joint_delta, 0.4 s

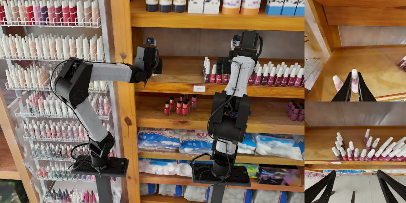R joints -17 52 65 -47 -16 -10, 278 -268 319, 85 3 -53, 2 -100 -2, 95. L joints -38 71 50 9 -32 -8, 369 56 302, 98 -9 -17, -9 -100 2, 15. Camera -695 -38 749, 85 8 -53, 9 -100 0

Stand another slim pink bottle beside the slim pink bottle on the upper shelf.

L502506471534501509485
